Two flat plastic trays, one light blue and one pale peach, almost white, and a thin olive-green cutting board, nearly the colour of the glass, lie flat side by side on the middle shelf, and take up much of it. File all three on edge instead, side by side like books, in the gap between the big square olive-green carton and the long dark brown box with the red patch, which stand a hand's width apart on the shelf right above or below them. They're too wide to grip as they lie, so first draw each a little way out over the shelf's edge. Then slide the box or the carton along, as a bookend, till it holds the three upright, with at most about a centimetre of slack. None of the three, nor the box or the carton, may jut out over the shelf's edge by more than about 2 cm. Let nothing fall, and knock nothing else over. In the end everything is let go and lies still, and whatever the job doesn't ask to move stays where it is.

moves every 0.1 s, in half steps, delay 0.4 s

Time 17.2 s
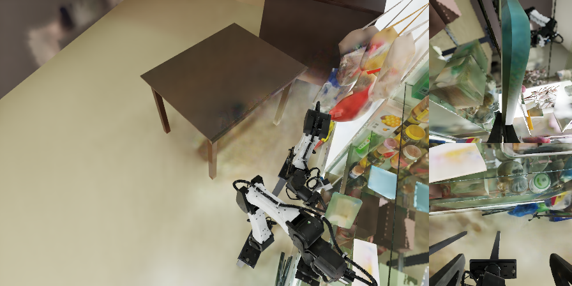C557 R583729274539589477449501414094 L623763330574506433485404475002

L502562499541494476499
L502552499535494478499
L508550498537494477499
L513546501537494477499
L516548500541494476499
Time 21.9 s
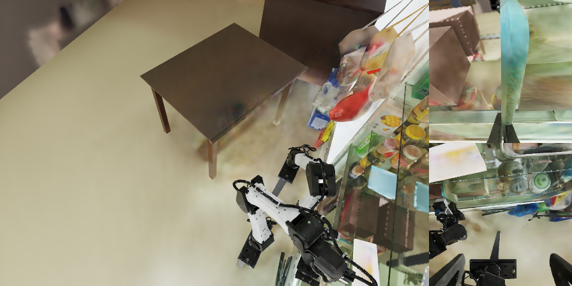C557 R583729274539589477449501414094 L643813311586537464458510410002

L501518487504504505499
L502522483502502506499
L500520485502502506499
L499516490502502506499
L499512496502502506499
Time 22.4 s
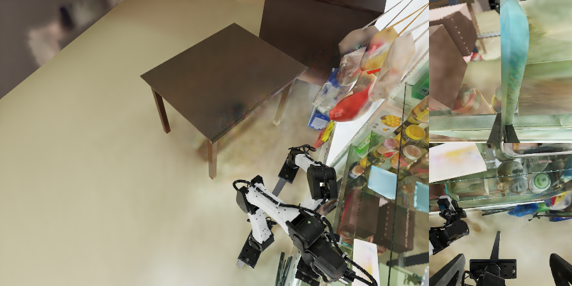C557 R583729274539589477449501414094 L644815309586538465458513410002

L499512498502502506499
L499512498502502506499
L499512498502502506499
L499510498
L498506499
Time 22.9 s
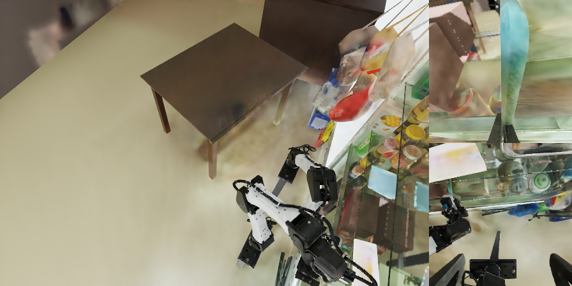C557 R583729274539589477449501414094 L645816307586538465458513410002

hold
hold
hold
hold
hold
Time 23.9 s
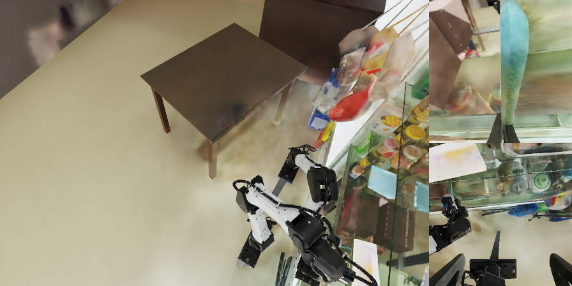C557 R583729274539589477449501414094 L645818307585541465457514411002

R500500500500500500460
R500500500500500500464
R500500500500500500483
hold
hold
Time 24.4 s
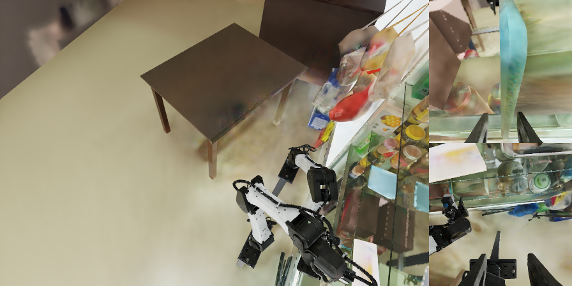C557 R583729274539589477449501414036 L645818306584541465457513411032

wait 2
R519502493489488499500 L487502514
R535504484481476497500 L476504525502496499500
R551510482472466497500 L461492548510500506500
R557510480468460496500 L448478566519504509500
R545502483472470495500 L460472557517504508500
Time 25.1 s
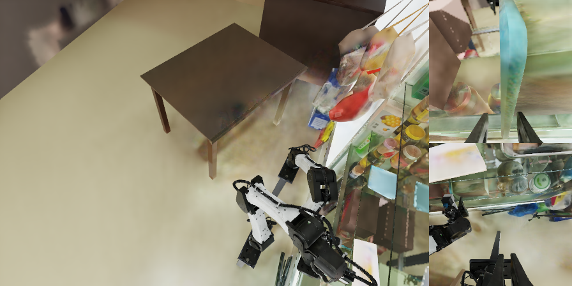C557 R584729273539589477449500414008 L645818306584541465457513411032

R539498483472474495500 L480450547513502511500
R536496486472476495500 L495446549516502514500
R539502489472474497500 L500434562519504518500
R530500490476478496500 L501446549517506516500
R532498489476480496500 L508452554519504516500
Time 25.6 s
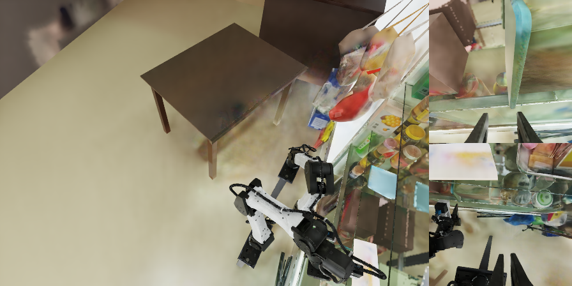C557 R592733272544587477467492406008 L638815313582545466455516412032

R535498490474478495500 L511458561523506516500
R542500493474474495500 L513448569526508520500
R533498491476480496500 L510456558523508516500
R535496490476480494500 L510458558523510516500
R539498491474478495500 L511466563526512518500
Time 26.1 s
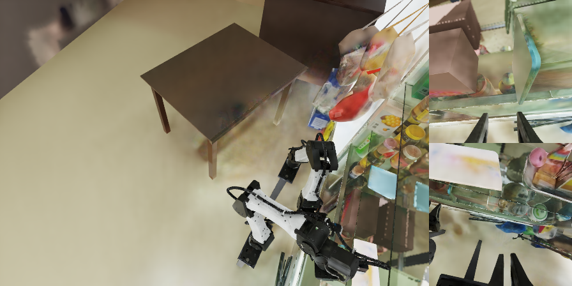C557 R598735271548584475480482404008 L638801319577554466452514413032

R543502492472476497500 L515454569526512520500
R535498492476480496500 L510462558521512517500
R537496490476480494500 L508466558521512517500
R541500489474480497500 L510464558522514519500
R546504494472476497500 L515448562518514520500
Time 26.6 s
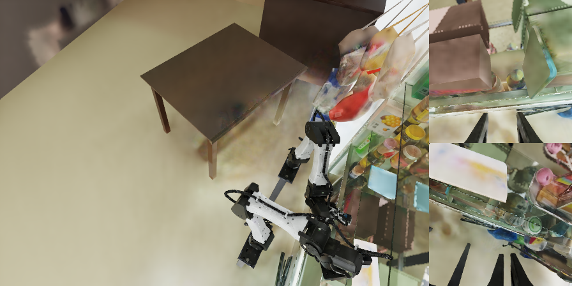C557 R604738271552581473494472404008 L642788327571563468450513414032

R540500493476480496500 L510448545513514517500
R541504491476482496500 L506448544511514516500
R545506490474482497500 L505452550513516517500
R550510493472478497500 L511444561512514520500
R543506490476482496500 L507450548509514516500
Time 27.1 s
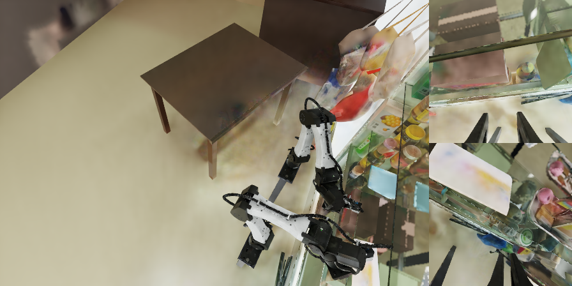C557 R610739271556578472506462408008 L646780338564572472448514416032

R543504490474484495500 L500450546509516516500
R545504492472482495500 L495452551509516518500
R551510496470480496500 L500442560509514518500
R542506493474484495500 L496448547504514514500
R542506493474484495500 L490450546504518515500
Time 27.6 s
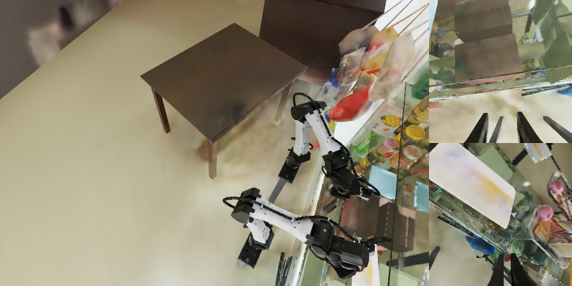C557 R617742271559575470518452414008 L651768348557577474447511416032

R544504494471484493500 L487452551507518517500
R549510497469480494500 L492438560504516515500
R543508497474484495500 L489446544501516512500
R542504495474486495500 L485448545501516512500
R545502496472484495500 L484450548501516512500
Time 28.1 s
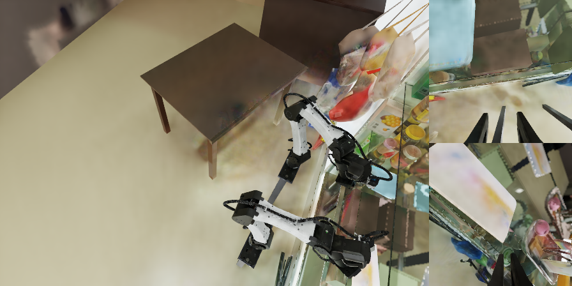C557 R624745271564570468528441425008 L653758360549584476445508417032

R549506499470482496500 L489438557499512513500
R541506497474486497500 L486448541498514509500
R541502497474486497500 L482452540498514509500
R543498497472484497500 L481454545499514511500
R548500499468482498500 L486444554499510511500
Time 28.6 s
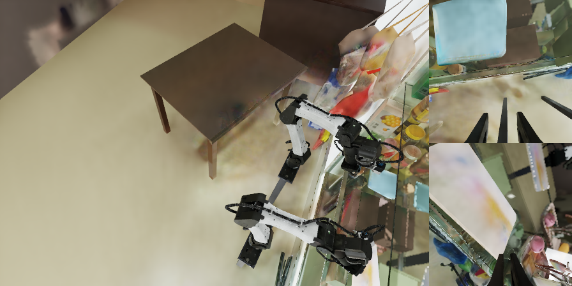C557 R630748272567566467536431437008 L656747371544587478446506416032

R539502500475486499500 L486454539498512509500
R548500499471484500500 L484460531498514509500
R555496497470484498500 L484466531498512509500
R560496500468482498500 L490462532497508505500
R549490497476488496500 L488472518497512503500
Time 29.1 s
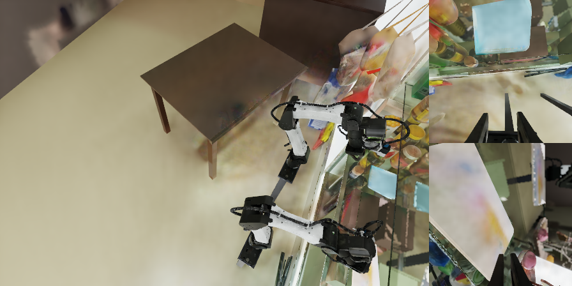C557 R637750273570563466544425451008 L657735384543588479450504413032

R545482492479492493500 L487486499495514504500
R544478488483494492500 L489494489495516504500
R546478487485496492500 L492496486495514504500
R545472490487496491500 L494492485494512502500
R541468491489496489500 L496492486494510500500
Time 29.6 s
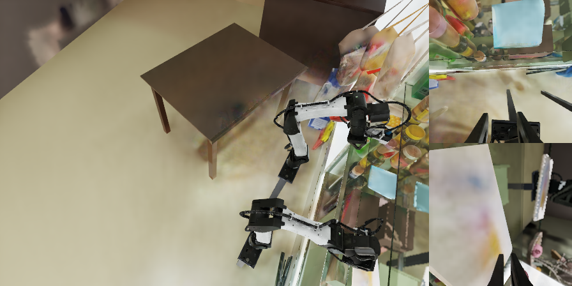C557 R645754274571562466552422466008 L657729393541589481452504412032

R539466491491496488500 L496492486493510498500
R539470491491498490500 L497494490496508499500
R539472491491498490500 L498496492498506499500
R535472492491498490500 L499496496
R529470494493498489500
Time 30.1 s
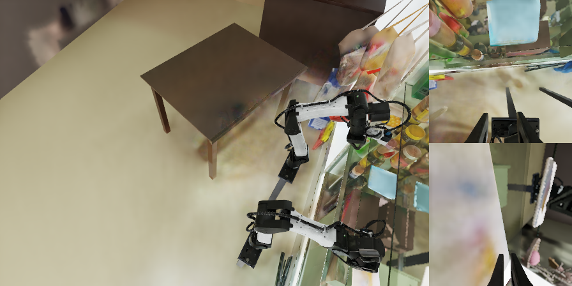C557 R649757272571562465554421471008 L656729392539590480450502414032

R526466495493500489500
R524466496495500489500
R522468496495500489500
R520470497495500489500
R520472497495500489500
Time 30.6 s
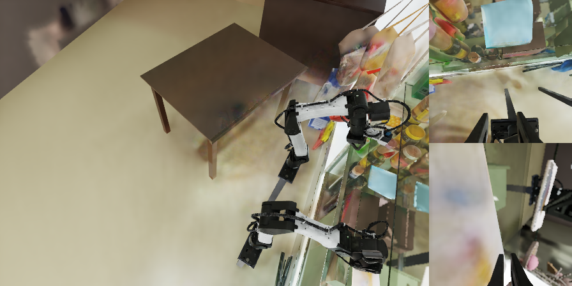C557 R652757272571561465555421473008 L656728391538589476446501416032

R518474497495500491500
R512482497496500495500
R505490496
hold
hold
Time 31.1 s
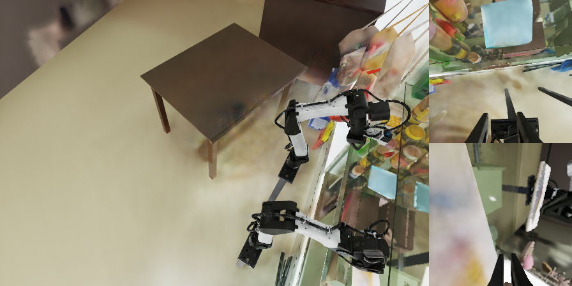C557 R654755271573559465553419475008 L656728391538589476446501416032

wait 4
R502514499505500509500
R506526498509500516500
R509538495511500526500
R507550496515500531500
R498562501517500533500
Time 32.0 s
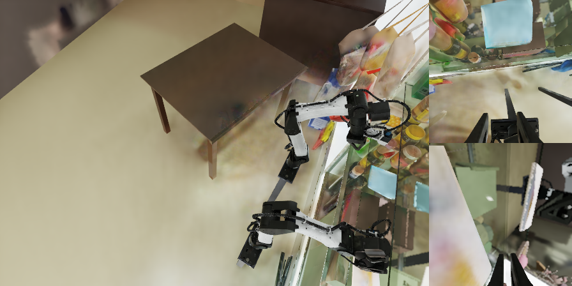C557 R655753271574557464551418476008 L656728391538589476446501416032

R488570501520500534500
R469566507520500534500
R455558510522502533500
R445544517520502528500
R439542521519502526500
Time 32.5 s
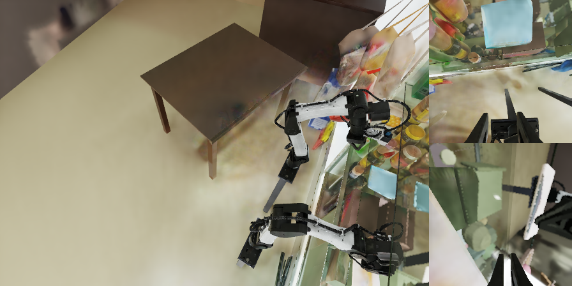C557 R660757270567565466560424474008 L656728391538589476446501416032

R432546525517502522500
R421548530517500522500
R412548534517500522500
R413548536516500521500
R420548534516502521500
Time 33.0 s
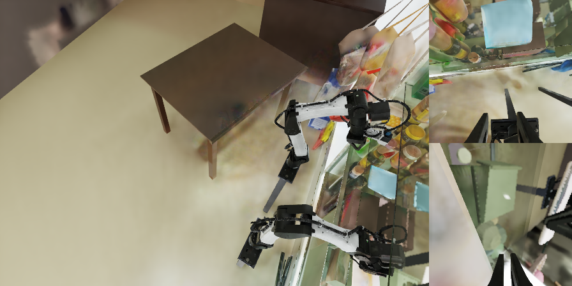C557 R659761270561572468566431471008 L656728391538589476446501416032

R428548532514502521500
R466522520509500504500
R501498510505500488500
R501466510495500474500
R494434510486500462500
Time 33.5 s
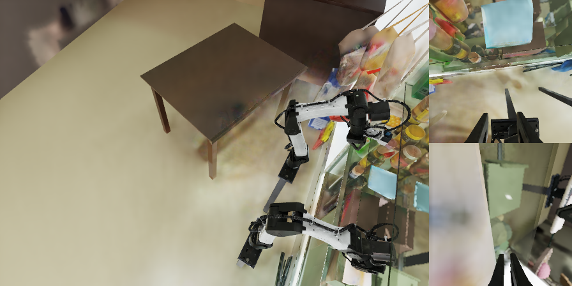C557 R651761272560574469567432470008 L656728391538589476446501416032

R465426522483500459500
R443424528482500457500
R435440528483502461500
R451466520487502475500
R459480515491502484500
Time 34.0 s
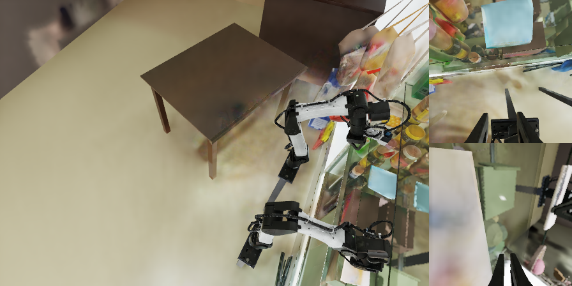C557 R651757273567566467560425472008 L656728391538589477446501416032

R462490512495502491500
R454496515496502493500
R456496514498502494500
R460502513
R465510510
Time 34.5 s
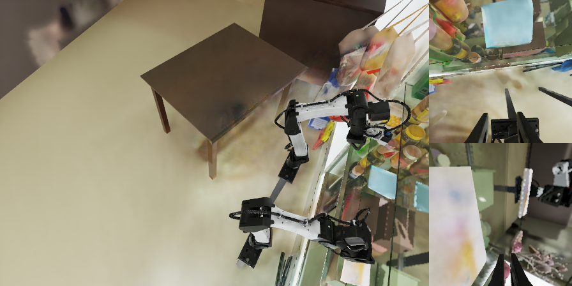C557 R643747278579549462545413480008 L656728391538589477446501416032

R465516510501502502500
R465522510
R463524510
R465522510
R469526507504502505500
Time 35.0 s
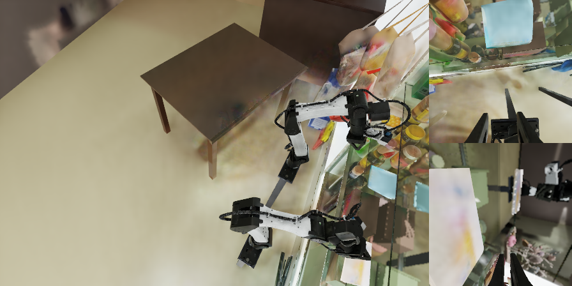C557 R638742281581543461539410482008 L656728391538589477446501416032

R474528503504502505500
R478532502504502507500
R480528501504502507500
R480526501504502505500
R480526501504502505500
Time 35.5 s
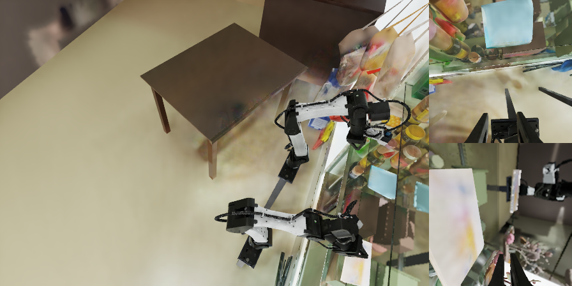C557 R636741282582542461538409483008 L656728391538589477446501416032

R484522502504502505500
R490514501
R496506501
R498504501
hold
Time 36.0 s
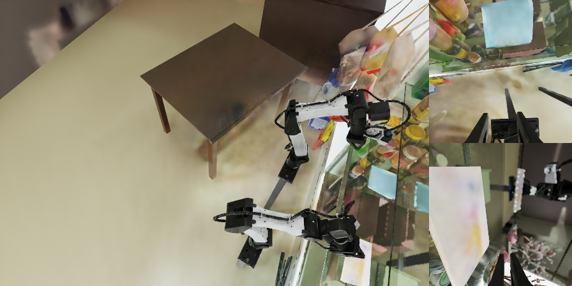C557 R634743282581543461539410483008 L656728391538589477446501416032

hold
hold
hold
hold
R474494503494510491540
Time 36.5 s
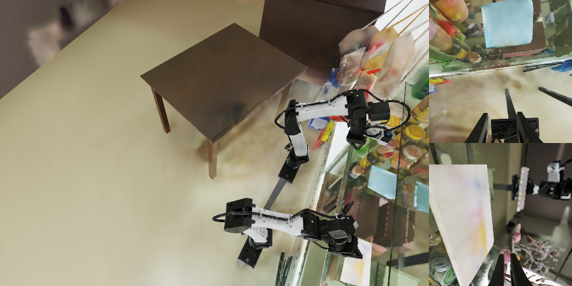C557 R633745282580545461541411481008 L656728391538589477446501416032

R449490504489520484540
R438506515487522477533
R442516516489522468512
R461518511490518472506
R473526493492526471500
R482526480491534467500
R508512490490522463500
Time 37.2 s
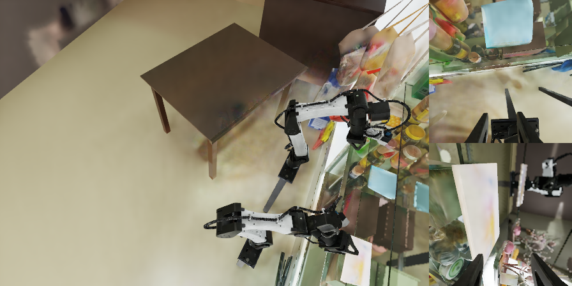C557 R626746285581540457537408483053 L656728391538589477446501416032

R531486500489510461500
R549460491491506461500
R550456484490504465500
R542460478490504470500
R532468479489502476500
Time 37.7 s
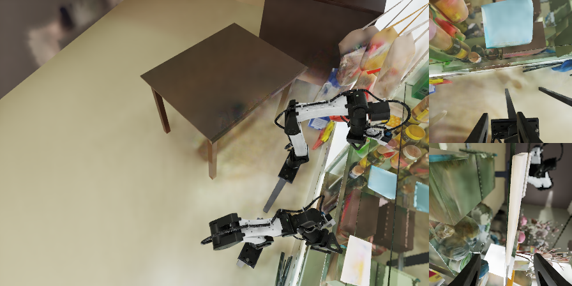C557 R619760288580527446525404488059 L656728391538589477446501416032

R527472486491498482500
R524480489492498486500
R521484492493496489500
R519492493492496494500
R517494493493496496500
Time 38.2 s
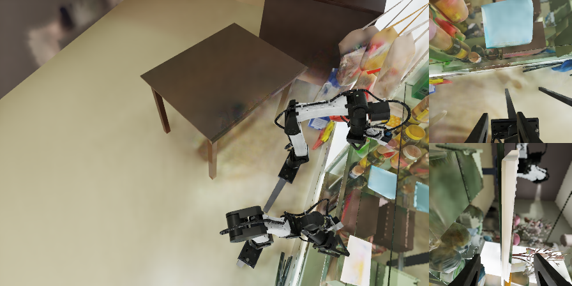C557 R626760285579516441514401492059 L656728391538589477446501416032

R519498493493496496500
R515498496495496497500
R512494499495496497500
R509490502495496495500
R509492502495496497500
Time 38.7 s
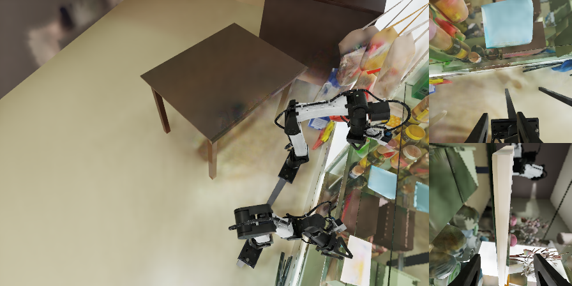C557 R628760283579512440510401495059 L656728391538589477446501416032

R508494500
R508496500
R506496500
R504496501
R504496501
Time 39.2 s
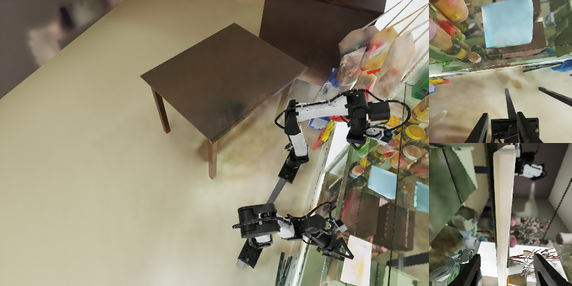C557 R629760283580510440509401495059 L656728391538589477446501416032

hold
hold
hold
hold
R500498500502500499460
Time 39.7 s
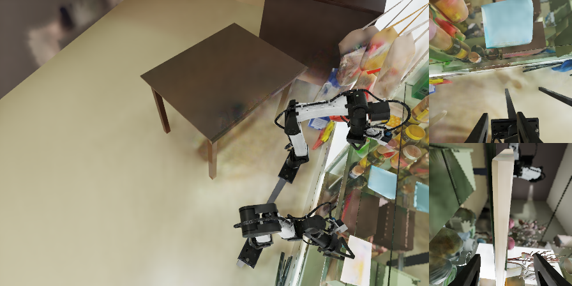C557 R630759283581509441509400497059 L656728391538589477446501416032

R500498500502500499460
R500498500502500499460
R500498500502500499481
R500498500500500500492
R500500500500500500492
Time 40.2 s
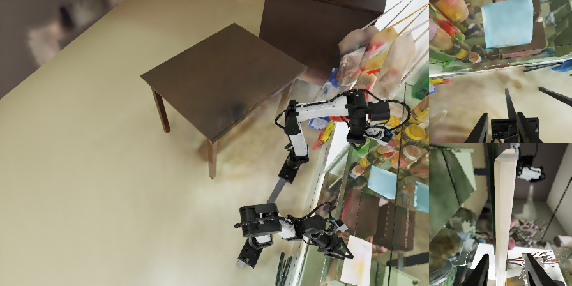C557 R630759283581509442509400497040 L656728391538589477446501416032

R500500500500500500492
R478498502500506506492
R457498503500510515492
R435486514505516505492
R423480521512520492492
R435492514512522491492
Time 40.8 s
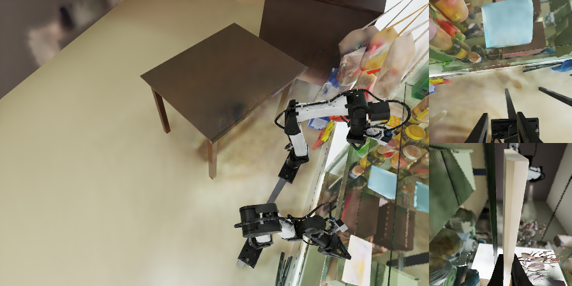C557 R630759283581509442509400497009 L656728391538589477446501416032

R445504525519518486492
R453512540526512481492
R463522562532504475492
R470528564540504470492
R478526535532510479492
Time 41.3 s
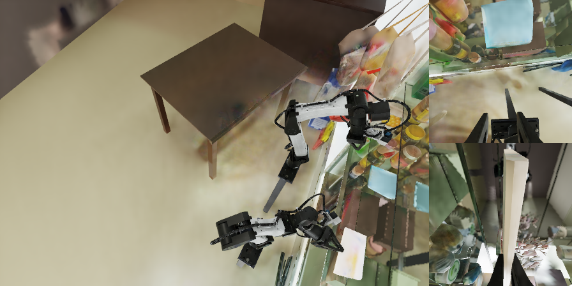C557 R620752288580508440504400492009 L656728391538589477446501416032

R488536532534508480492
R497542536538504481492
R497534536535502482492
R505540540540500481492
R511542541544502480492
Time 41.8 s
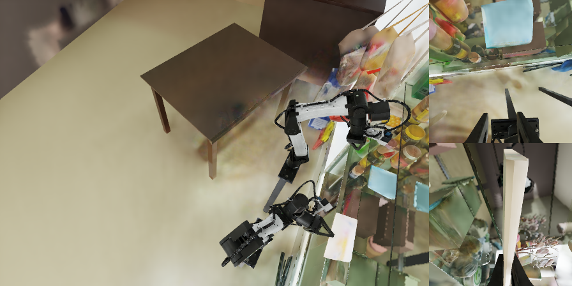C557 R617756303584509446494403475009 L656728391538589477446501416032

R512538538541502483492
R518536543546502479492
R524532549552502477492
R527532553549500480492
R531538554551502482492
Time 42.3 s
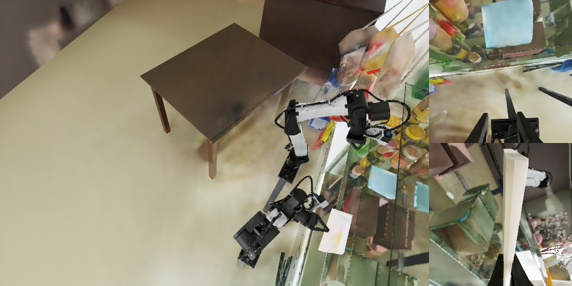C557 R618768311586516451494409459009 L656728391538589477446501416032

R535538551551504482492
R535538551547504483492
R525522537537504484492
R524514529533506485492
R527510522529508486492
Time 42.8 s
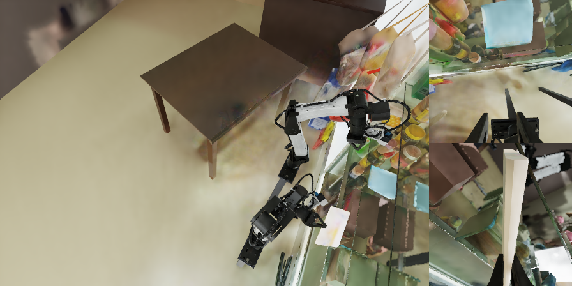C557 R622779319586524455491421440009 L656728391538589477446501416032

R528512519525508487492
R525512514522508488492
R521510507518508489492
R520506505518508489492
R520504505516508489492
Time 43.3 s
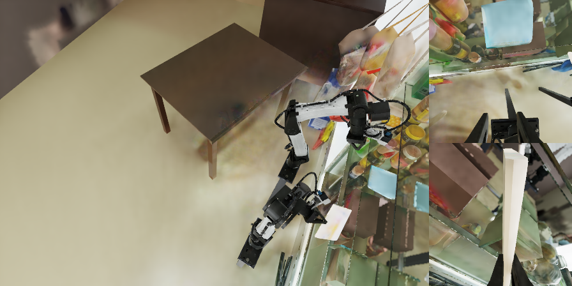C557 R627786325586529459488433427009 L656728391538589477446501416032

R518504505514508490492
R518506505514508490492
R514502505510508491492
R511498501508506492492
R506494500506506492492
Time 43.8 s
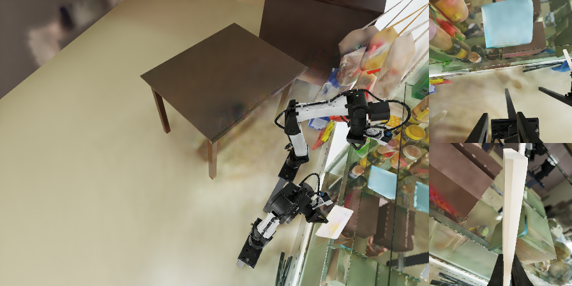C557 R630790326586532460486440421009 L656728391538589477446501416032

R506496498504506493492
R506496498502506493492
R506496498502506493492
R504494499503506495492
R501494498501506496492
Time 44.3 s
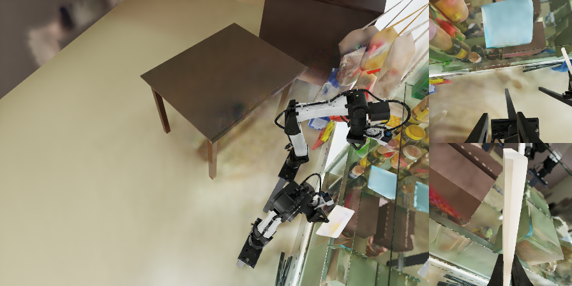C557 R631791327586532460484443419009 L656728391538589477446501416032

R500494494499504496492
R498498492
R496500495
R496502495
R495504495
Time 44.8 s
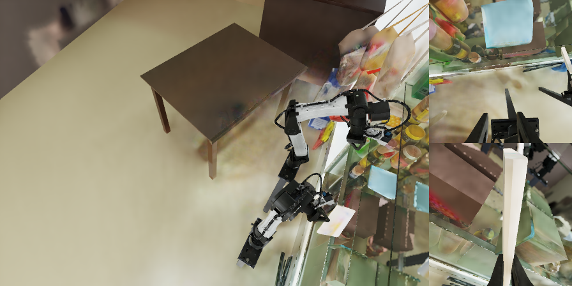C557 R632790328586532460482446418009 L656728391538589477446501416032

R495504497
R497504497
R513514501512502499492
R530524504526506495492
R551536505539512491492
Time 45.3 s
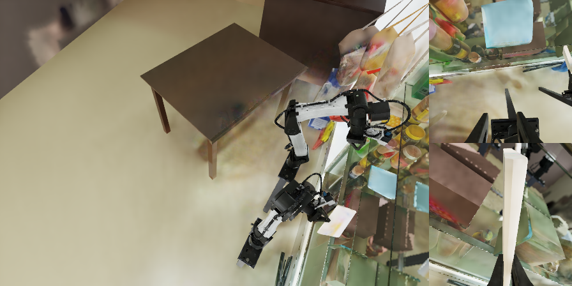C557 R633790328586530459480446418009 L656728391538589477446501416032

R570536514550512486492
R579536518557512480492
R581540517559512480492
R559528519545508483492
R557524520539506485492
R553520519536504486492
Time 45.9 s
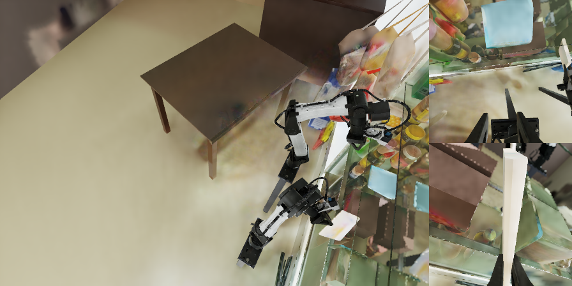C557 R639796325583533455471456415009 L656728391538589477446501416032

R556526514534504489492
R543520513526502491492
R538516517521498492492
R536512519517498493492
R536510519515496494492
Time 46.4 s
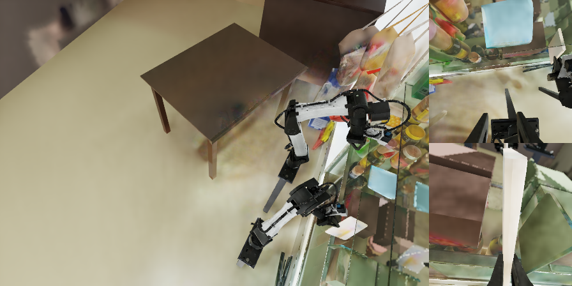C557 R648803325581536454462474411009 L656728391538589477446501416032

R533508516513498494492
R529506515512496497492
R528508517512496497492
R526510520512496497492
R525512522510496497492
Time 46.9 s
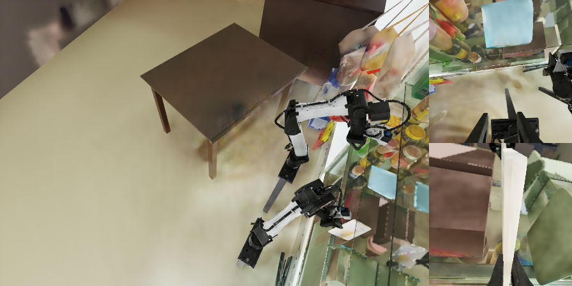C557 R654807325581537454458482411009 L656728391538589477446501416032

R520510521510496497492
R515504519510496497492
R511502516508494498492
R511502516508494500492
R511502516508494498492
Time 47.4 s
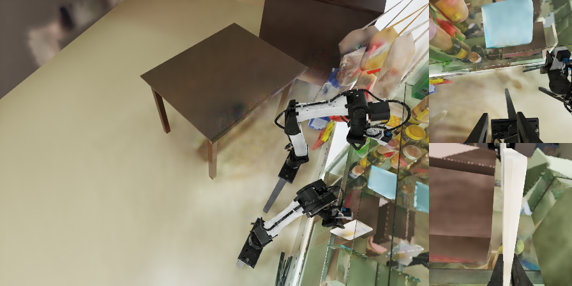C557 R657809326581537454457484411009 L656728391538589477446501416032

R511504516508494500492
R510502514508496500492
R508504512506496500492
R504504505
R498504501
R498504501
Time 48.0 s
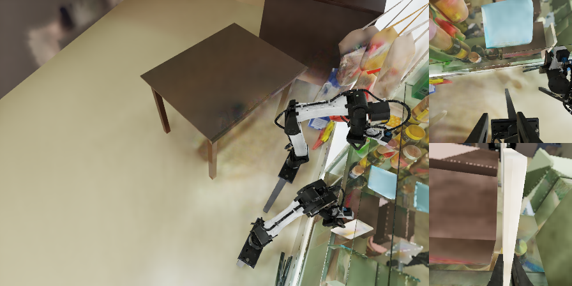C557 R658809327581538456458486410009 L656728391538589477446501416032

R498504501
R498504499
hold
R498504499
R498504499
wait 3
R498502499498500501524 L500500500500500500477
R498502501498500501524 L500500500500500500477
R498502499498500501519 L500500500500500500488
hold
